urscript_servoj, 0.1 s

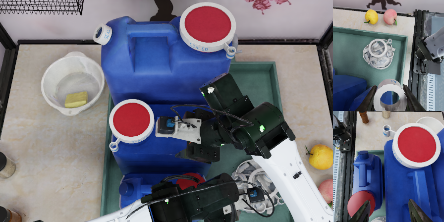R joints 34 99 122 -87 -27 -48, 252 -34 342, 8 60 -80, 100 -4 6, 57. L joints -73 102 97 -44 4 8, 136 -159 243, 15 -64 -75, -98 -18 -5, 40. Camera -2 -2 1076, 41 0 -91, 0 -100 0
servoj([0.6007, 1.7201, 2.1359, -1.5234, -0.4674, -0.8322]) # right
rq_move(100) # right
servoj([-1.2675, 1.7783, 1.6956, -0.7654, 0.0653, 0.1397]) # left
rq_move(146) # left

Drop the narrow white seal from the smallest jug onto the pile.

servoj([0.5897, 1.7285, 2.1662, -1.5155, -0.5078, -0.8552]) # right
rq_move(98) # right
servoj([-1.2765, 1.8833, 1.7569, -0.6841, -0.0113, 0.1021]) # left
rq_move(255) # left
